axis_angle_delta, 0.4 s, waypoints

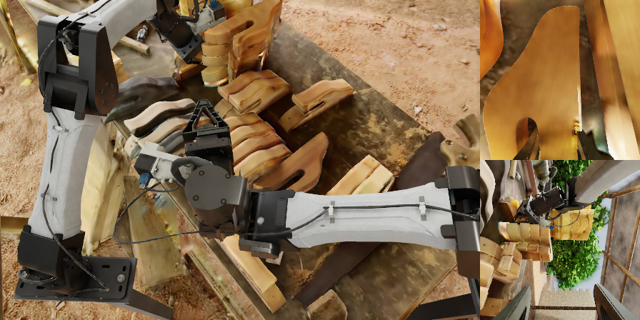R 226 171 197, 98 18 -1, 0 2 100, 63. L 534 223 24, 19 -42 -89, -83 -55 8, 34. Camera -97 95 657, 47 3 -88, 4 -100 -2

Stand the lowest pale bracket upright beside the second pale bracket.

right gripper: 6.3
left position: -0.4 0.6 3.8; rotation: -0.19 -0.98 0.02 2.3; gripper: 0.0
